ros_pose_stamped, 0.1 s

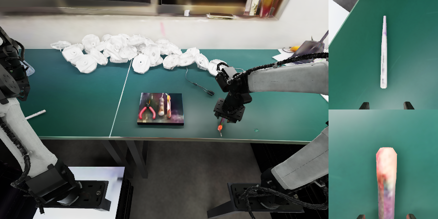R 289 -241 25, 16 -8 -98, -46 -89 -1, 37. L 327 593 119, -20 28 -94, 81 59 0, 32. Camera -88 3 547, 63 2 -78, 2 -100 -1
right_pose: {position: {x: 0.2886, y: -0.2408, z: 0.0248}, orientation: {x: 0.967, y: -0.239, z: 0.089, w: 0.017}}
right_gripper: {position: 0.0366}
left_pose: {position: {x: 0.3266, y: 0.5931, z: 0.1187}, orientation: {x: -0.448, y: -0.877, z: -0.079, w: 0.153}}
left_gripper: {position: 0.0319}

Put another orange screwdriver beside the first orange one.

right_pose: {position: {x: 0.2901, y: -0.2415, z: 0.0170}, orientation: {x: 0.967, y: -0.239, z: 0.084, w: 0.019}}
right_gripper: {position: 0.0377}
left_pose: {position: {x: 0.3265, y: 0.5930, z: 0.1188}, orientation: {x: -0.448, y: -0.877, z: -0.079, w: 0.153}}
left_gripper: {position: 0.0312}
